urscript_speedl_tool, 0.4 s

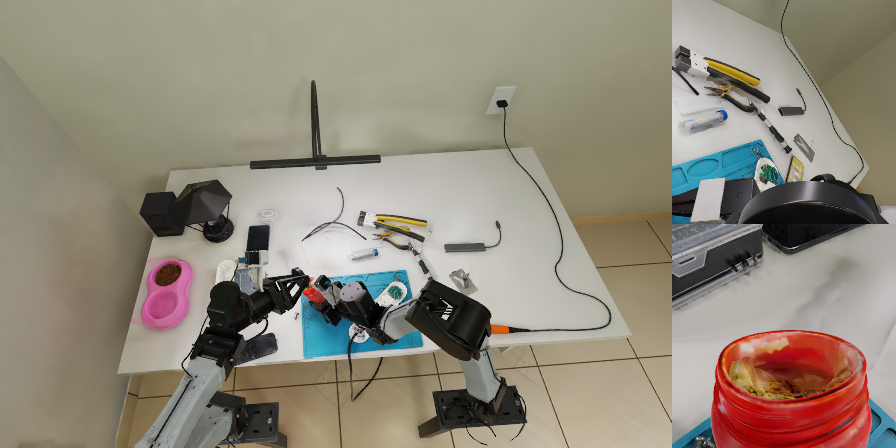R -75 957 403, -74 45 50, 56 0 83, 56. L -105 755 360, 76 17 62, 52 -73 -44, 55. Camera 987, -2 83 56, 100 3 0

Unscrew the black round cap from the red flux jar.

speedl(in_tool([0.001, 0.000, -0.001, -0.01, 0.00, -0.01]), a=5) # right
rq_move(112) # right
speedl(in_tool([0.000, 0.000, 0.000, 0.00, 0.00, 0.00]), a=5) # left
rq_move(217) # left
